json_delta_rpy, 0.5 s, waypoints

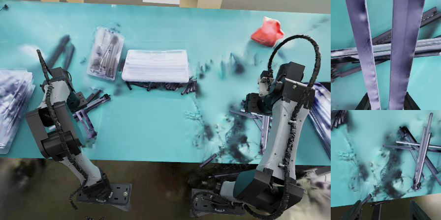R 291 -316 274, 42 -3 -91, -8 -100 0, 62. L 331 406 93, 18 10 -98, 61 -79 4, 42. Camera -111 -3 869, 52 2 -85, 7 -100 3

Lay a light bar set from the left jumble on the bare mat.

{"right": {"position": {"x": 39.1, "y": -102.6, "z": -118.9}, "rotation": {"roll": 2.0, "pitch": 8.8, "yaw": -4.7}, "grip": 0.65}, "left": {"position": {"x": -12.2, "y": -215.3, "z": 3.5}, "rotation": {"roll": -4.6, "pitch": 4.5, "yaw": -22.1}, "grip": 0.00}}
